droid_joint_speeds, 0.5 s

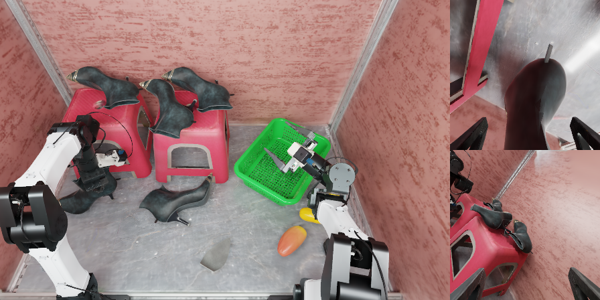R joints -11 80 41 70 -59 -12, 359 -222 353, 59 77 25, 51 -59 62, 86. L joints 4 106 95 -75 -9 61, 357 360 144, 5 18 -98, -83 -55 -14, 91. Camera -121 -69 891, 63 -1 -78, 0 -100 1

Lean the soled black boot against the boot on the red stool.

[0.00, 0.00, 0.00, 0.00, 0.00, 0.00, 0.08, 0.00, 0.01, -0.02, 0.01, 0.02, -0.01, 0.49]
